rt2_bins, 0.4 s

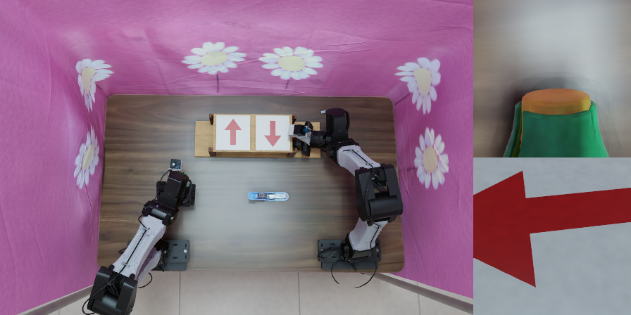R 367 -98 57, 14 92 -36, 99 -16 -2, 21. L 210 245 22, 41 -4 -91, -9 -100 0, 75. Camera 82 57 1314, 17 0 -99, 0 -100 0

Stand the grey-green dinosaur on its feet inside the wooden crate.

0 127 129 128 129 128 128 255 128 128 128 128 128 128 63
